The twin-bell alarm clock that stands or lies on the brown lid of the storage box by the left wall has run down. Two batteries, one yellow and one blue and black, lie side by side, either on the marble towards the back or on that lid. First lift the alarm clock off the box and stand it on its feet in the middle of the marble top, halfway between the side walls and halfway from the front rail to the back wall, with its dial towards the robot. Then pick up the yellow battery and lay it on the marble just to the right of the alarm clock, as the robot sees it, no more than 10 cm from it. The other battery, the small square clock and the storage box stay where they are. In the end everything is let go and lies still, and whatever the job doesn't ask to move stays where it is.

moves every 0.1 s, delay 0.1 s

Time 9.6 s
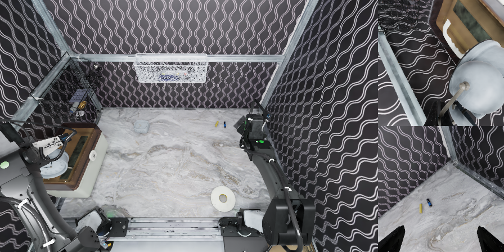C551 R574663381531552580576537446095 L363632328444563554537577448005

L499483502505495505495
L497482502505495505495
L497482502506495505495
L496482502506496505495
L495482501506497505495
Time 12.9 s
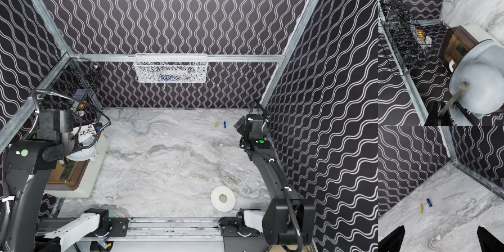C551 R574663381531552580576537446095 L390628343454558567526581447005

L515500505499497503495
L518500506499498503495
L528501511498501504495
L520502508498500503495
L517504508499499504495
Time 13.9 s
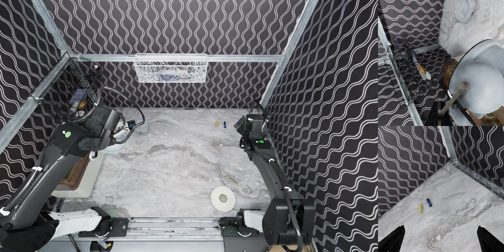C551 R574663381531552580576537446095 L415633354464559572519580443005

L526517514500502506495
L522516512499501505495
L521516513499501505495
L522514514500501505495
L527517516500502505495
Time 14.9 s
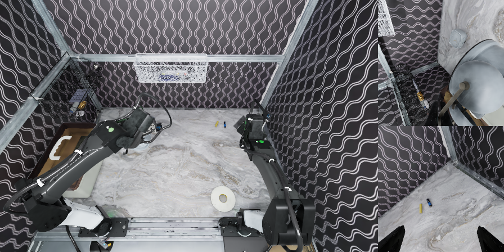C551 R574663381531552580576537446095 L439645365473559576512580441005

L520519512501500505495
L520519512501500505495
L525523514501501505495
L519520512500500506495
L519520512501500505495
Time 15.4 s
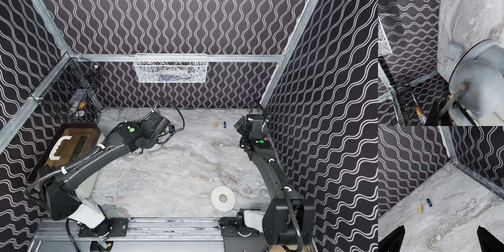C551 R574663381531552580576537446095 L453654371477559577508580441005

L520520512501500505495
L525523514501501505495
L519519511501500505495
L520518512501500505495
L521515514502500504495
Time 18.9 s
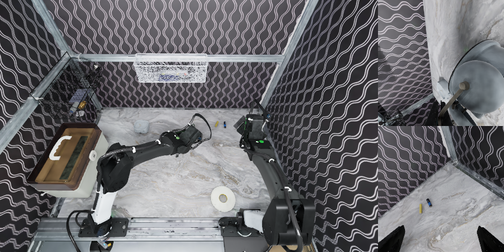C551 R574663381531552580576537446095 L483686387481557580501582442005

L498503498
L499503498
L498503498
L498503498
L499503498
L499503498
L499503498
L499503499
L500502499
L500502499
L501502499
L500502499
L500502499
hold
L500502500
L500502500
L500502499
L501502499
L501501499500500500514
L500500500
L500500500500500500513
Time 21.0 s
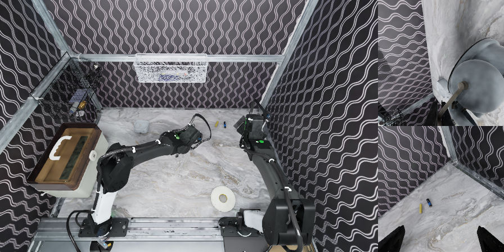C551 R574663381531552580576537446095 L482687386480558579499580441012

L503497503502499497500
L504496503502499496500
L504497503502499496500
L504497502502499496500
L505496501502499496500
L505494499502499496500
L506490493502499496500
L507486488502499497500
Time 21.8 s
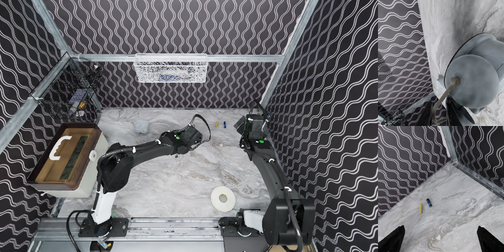C551 R574663381531552580576537446095 L481687386479558578497580440019

L508478479502499497500
L508470473502499496500
L499461470503499495500
L489452470504498494500
L473449477506496493500
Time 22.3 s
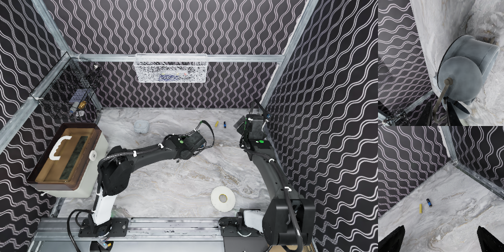C551 R574663381531552580576537446095 L483686376478561577494577437019

L461455482506495494500
L462466487505496496500
L460472492505496496500
L457474496505496496500
L455474497505496496500
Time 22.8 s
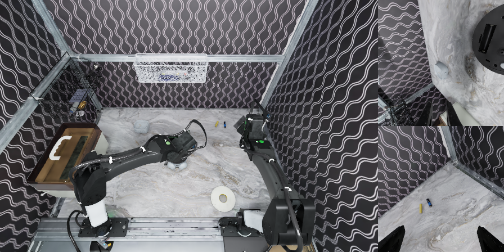C551 R574663381531552580576537446095 L469676368477561576497578437020

L457472499506497495500
L460473500506498494500
L462477500506498495500
L474480501505499495500
L480482502505500495500
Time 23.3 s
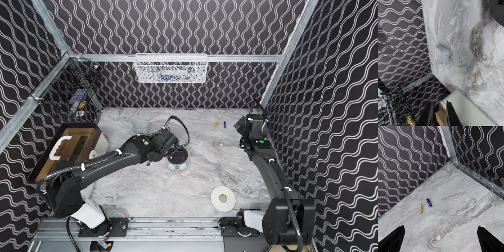C551 R574663381531552580576537446095 L452671367473560575500578438020

L483483502505500495500
L482485501505500495500
L484483502506500495500
L487483502506500495500
L490484503506500495500
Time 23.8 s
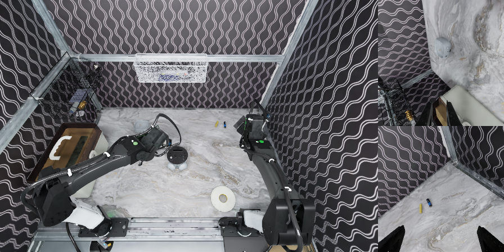C551 R574663381531552580576537446095 L445669366473560575500578438020

L492485502505500495500
L492486502505500495500
L492486502505500495500
L491486502506500495500
L494486502506500495500
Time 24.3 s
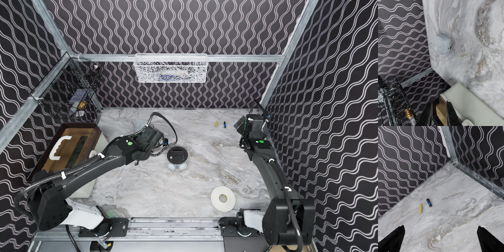C551 R574663381531552580576537446095 L441668366472560575500578437020

L497486502506500495500
L500486503506500495500
L500487503506500495500
L500487503506500495500
L500487503506500495500
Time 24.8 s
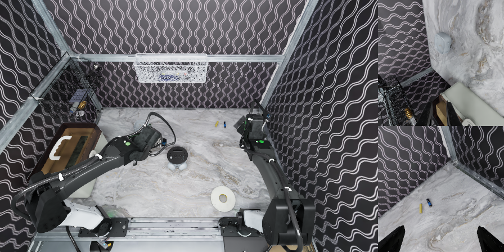C551 R574663381531552580576537446095 L440668366473560575500578437020

L500488503505499495500
L501492502504500497500
L501497501
hold
hold
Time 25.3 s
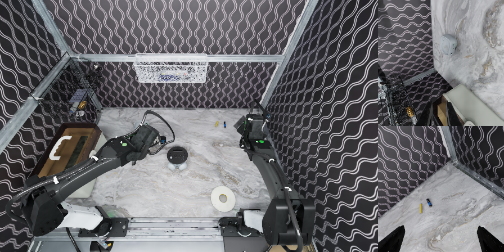C551 R574663381531552580576537446095 L440665366475557578504581441020

hold
L504504497499500500500
L507507494498501499500
L517515486497502498500
L525523479496504498500
L522522481495503498500
L521524481495502498500
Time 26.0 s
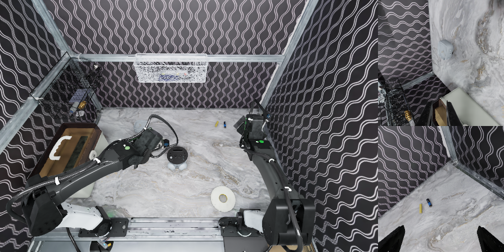C551 R574663381531552580576537446095 L446668362481559579502580440020

L522527480494501498500
L526533477493502499500
L529536474492503499500
L528536474492503499500
L526534475493502498500
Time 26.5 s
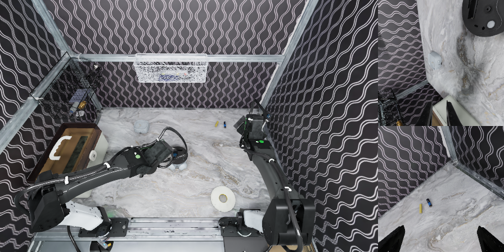C551 R574663381531552580576537446095 L457676354488563576502577436020

L526535475493502498500
L525536475493502499500
L524535477494502499500
L524536478494502498500
L524537478495501497500
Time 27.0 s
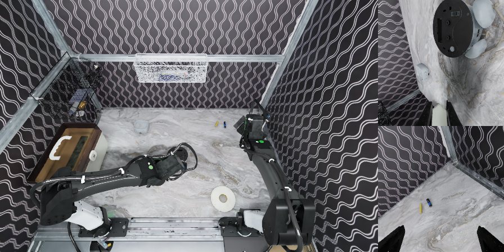C551 R574663381531552580576537446095 L467686346494568573500573432020

L522535480495501498500
L522535482495501498500
L520532485496501498500
L517530486496501498500
L513526488497501499500
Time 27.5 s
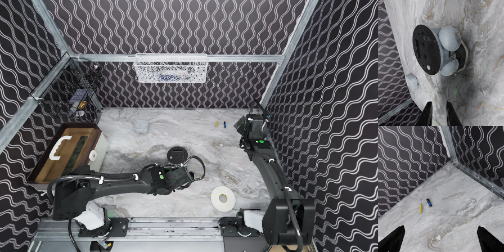C551 R574663381531552580576537446095 L476698339499572570499570428020

L511523492
L509522495497500500500
L508521496
L506519496
L506517496
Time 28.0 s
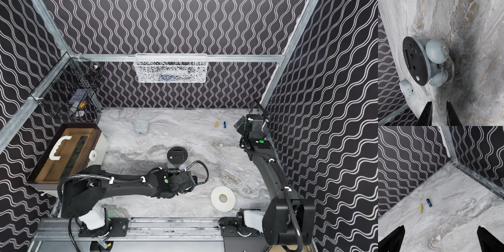C551 R574663381531552580576537446095 L479702338501573568500568427020

L505515496498500501500
L504515498
L504515499
L503515499498501502500
L500514499498501503500
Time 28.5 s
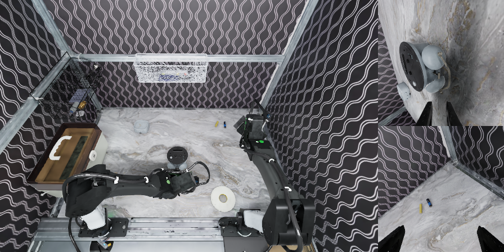C551 R574663381531552580576537446095 L482705338503573568501568427020

L499511498498501503500
L498511497498501504500
L498511497498501504500
L497511497498500504500
L497510498498500504500
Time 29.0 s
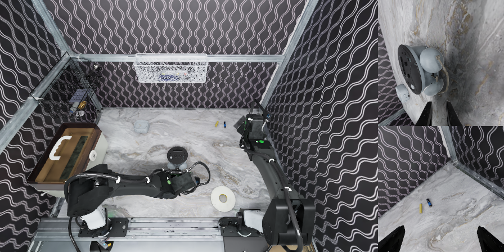C551 R574663381531552580576537446095 L482706338504574568501568426020

L497506498499500503500
L498502499
hold
hold
hold
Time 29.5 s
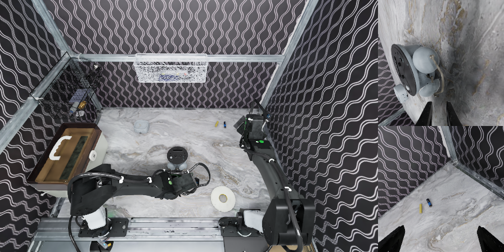C551 R574663381531552580576537446095 L482708338502575567499567425020

hold
hold
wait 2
L502501501
L502503502
L503507505
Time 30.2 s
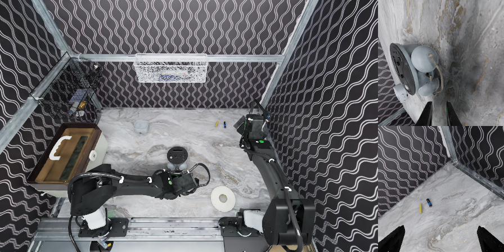C551 R574663381531552580576537446095 L481709337501575566498566425020

L505510507500499498500
L507513510501499497500
L506514512501499497500
L506510510501500497500
L505508509500500497500
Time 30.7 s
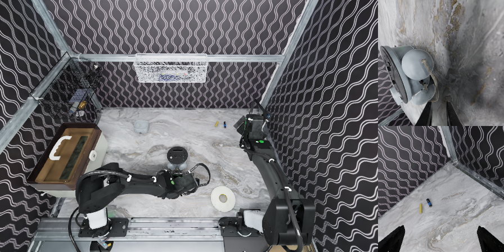C551 R574663381531552580576537446095 L482713339500575566499566425020

L504508508
L503509509
L502507507
L502507506
L502506506
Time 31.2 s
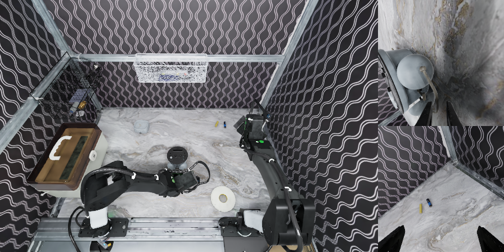C551 R574663381531552580576537446095 L483716342500575566500566425020

L501506505
L501506505
L500506504
L500505503
L500504502
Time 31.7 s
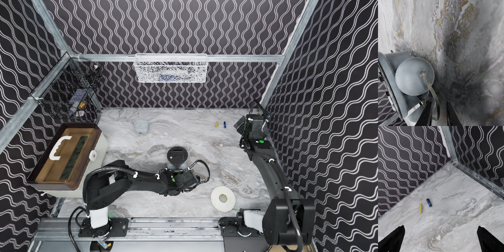C551 R574663381531552580576537446095 L483717344501575566500566425020

L500503501
L499503500
L499503500
L499503501
hold
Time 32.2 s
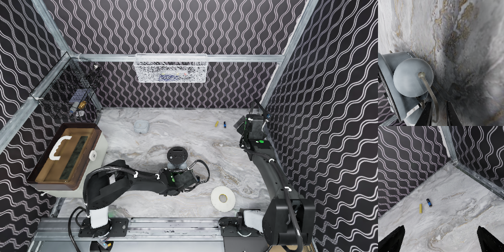C551 R574663381531552580576537446095 L483718344501575566500566425020

hold
hold
hold
hold
L500500500500500500495
L500500501500500500495
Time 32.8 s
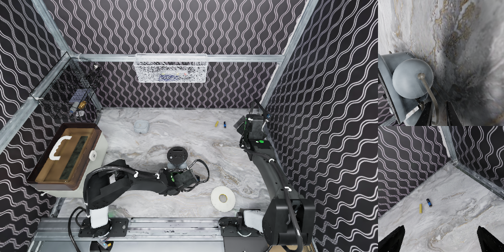C551 R574663381531552580576537446095 L483718344502575566500566425019

L500500501500500500495
L500500500500500500495
L500500500500500500495
L500500500500500500495
L500500500500500500495
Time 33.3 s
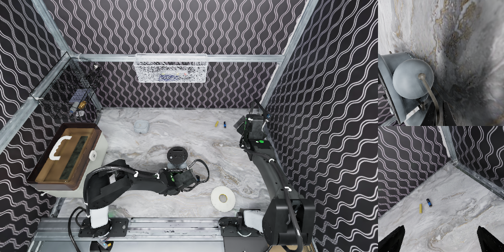C551 R574663381531552580576537446095 L483718345502575567500567425009

L500501499500501500495
L500501498499501501495
L499502498
L499501498
L499499498499500501508
L499497499
L499491500
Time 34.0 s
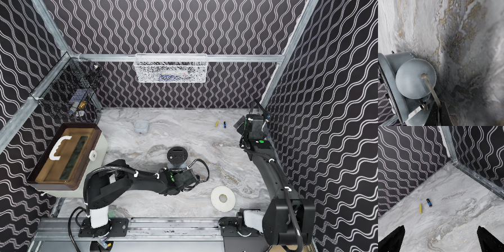C551 R574663381531552580576537446095 L483718345502574567501567426005

L499485501498501501500
L499474505497500501500
L500463508496500500500
L501454513496500499500
L502446519
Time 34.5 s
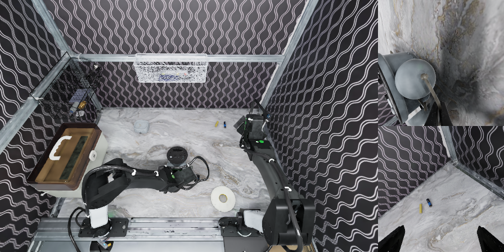C551 R574663381531552580576537446095 L482716345500578562498562422005

L503442526500499497500
L504440531501499497500
L504444534502499497500
L503447536502500497500
L502453537502500498500
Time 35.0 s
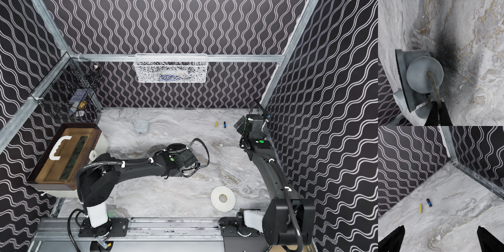C551 R574663381531552580576537446095 L483701355500583556499556417004

L502457538501500498500
L503465538
L502473536500501500500
L502478534
L502479534501501500500
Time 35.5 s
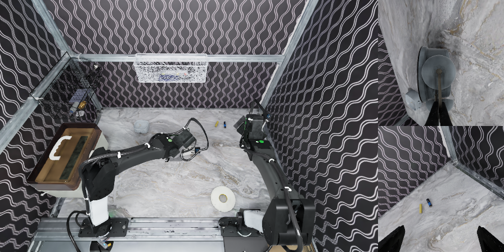C551 R574663381531552580576537446095 L483692367501584554500554416004

L502481525
L502482523
L503482522503500499500
L503483521503500499500
L503483522503499499500
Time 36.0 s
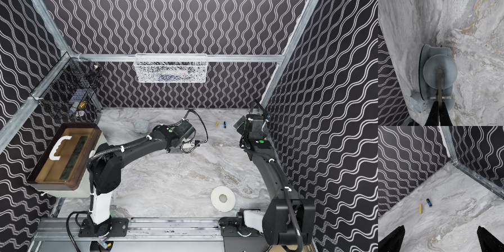C551 R574663381531552580576537446095 L483691375500586551499551414004

L502484519504499499500
L502484519504499498500
L502485516504499498500
L502485517504499498500
L502486517504499498500
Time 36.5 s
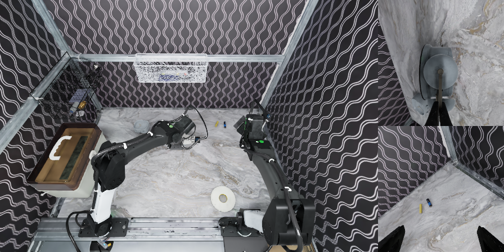C551 R574663381531552580576537446095 L483690378500587550498550413004

L502486516504499498500
L502486515504499498500
L502486514504499498500
L502486513505499498500
L502486511505499498500
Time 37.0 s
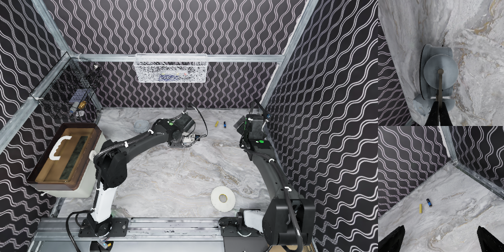C551 R574663381531552580576537446095 L483690381500587549498549413004

L502487510505499498500
L502487510505499498500
L502487510505499498500
L502487510505499498500
L502487509504499498500
L502488507504499498500
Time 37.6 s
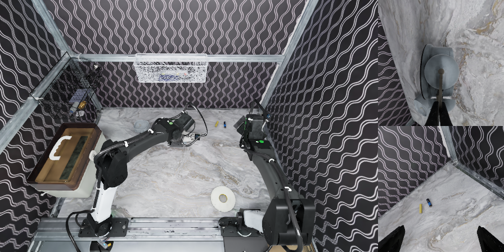C551 R574663381531552580576537446095 L483690382500587550498550413004

L502490505504499499500
L501494503
L500495502
L501496502
L502496501
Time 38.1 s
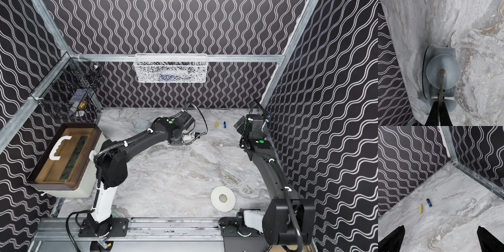C551 R574663381531552580576537446095 L483688383500586552499552414004

L502496501
L501497500
L501497501
L501498500
L500498500
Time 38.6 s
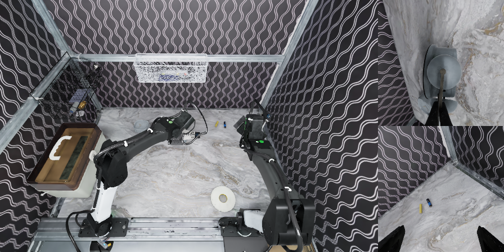C551 R574663381531552580576537446095 L483688384500585553499553415004

hold
L500498500
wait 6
L500497498498500500500
L500496496497500499500
L499495491493500500500
L498498485488500501500
L497501478483500501500
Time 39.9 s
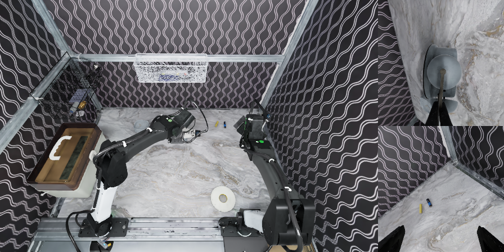C551 R574663381531552580576537446095 L484684384501585553500553415004

L496509476480500502500
L494521475479500504500
L492530476479500505500
L492531477480499505500
L493529479482499504500
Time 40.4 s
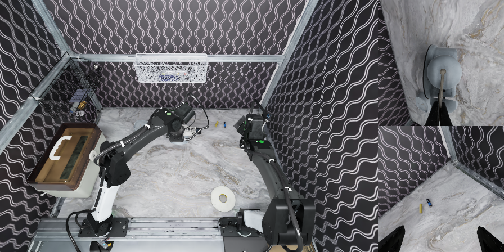C551 R574663381531552580576537446095 L485679379503591542500542409004

L495526483485499503500
L495525485487499503500
L495524488489499503500
L495524491490499503500
L496523492491499503500
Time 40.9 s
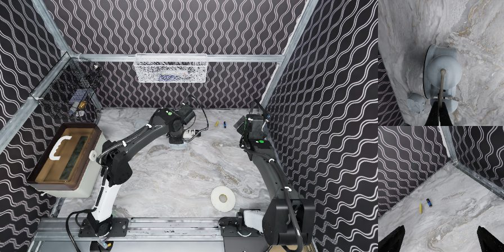C551 R574663381531552580576537446095 L484682376503594535500535406004

L496522492491499503500
L496522492491499503500
L496521492491499503500
L495520492492499503500
L496517493493499502500
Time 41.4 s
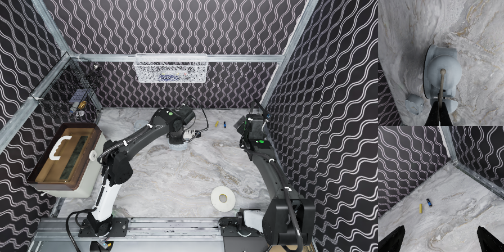C551 R574663381531552580576537446095 L484684376502594533500533406004

L497511494495500502500
L497507495497500501500
L498505496
L498504498
L498503498
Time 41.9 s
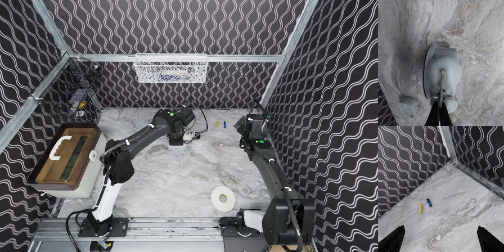C551 R574663381531552580576537446095 L483687375501596529500529404004

L498503498
L498503499
L498503499
L498503498
L498503498
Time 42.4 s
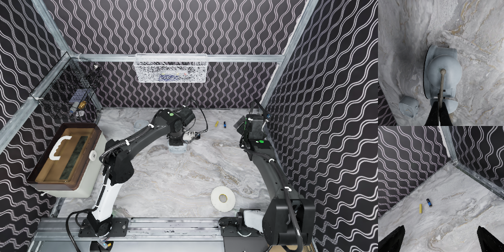C551 R574663381531552580576537446095 L483687375501596529500529404004

L498503498
L499503498
L499503498
L499503498
L499502499498500501514
L499501499498500501505
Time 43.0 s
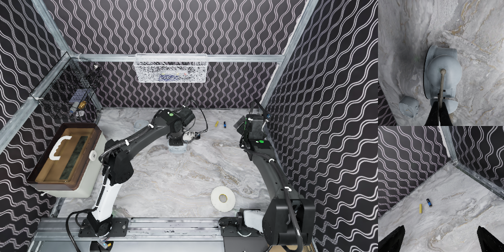C551 R574663381531552580576537446095 L483687375501596529500529404007

L500501501500500501500
L502498505
L503495510505500498500
L504494514507500498500
L504494518509500498500
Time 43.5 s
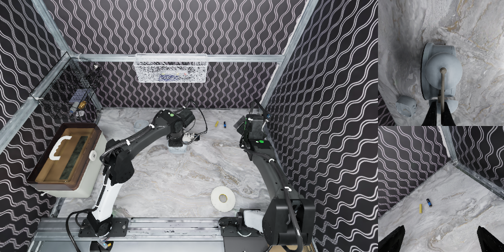C551 R574663381531552580576537446095 L482688374499596527499527404009

L505492522511500498500
L505492519510501498500
L505491519510501497500
L505491518510501497500
L505489518510501497500
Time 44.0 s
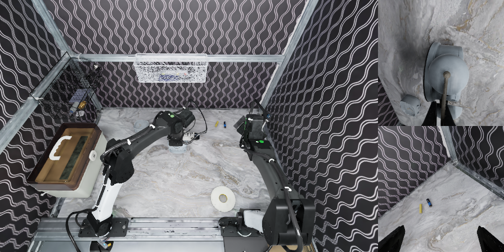C551 R574663381531552580576537446095 L482690377498595532500532405009

L505486519510501497500
L504485519510501497500
L504485517509502497500
L504486515509502498509
L504486513508502498509
